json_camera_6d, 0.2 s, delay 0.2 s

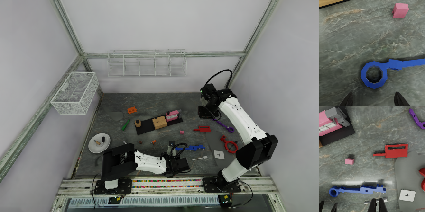R 268 66 779, 0 44 90, 100 0 0, 4. L 76 305 816, 13 -8 99, 99 6 -12, 52. Camera 871, 1 -64 -77
{"right": {"position": [0.268, 0.066, 0.779], "rotation": [0.001, -0.896, 0.444, 1.000, 0.003, 0.003], "gripper": 0.004}, "left": {"position": [0.076, 0.305, 0.816], "rotation": [0.047, -0.995, -0.089, 0.991, 0.058, -0.123], "gripper": 0.052}}

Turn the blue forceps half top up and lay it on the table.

{"right": {"position": [0.268, 0.066, 0.779], "rotation": [0.001, -0.896, 0.445, 1.000, 0.002, 0.003], "gripper": 0.004}, "left": {"position": [0.079, 0.304, 0.824], "rotation": [0.046, -0.995, -0.090, 0.991, 0.057, -0.125], "gripper": 0.053}}
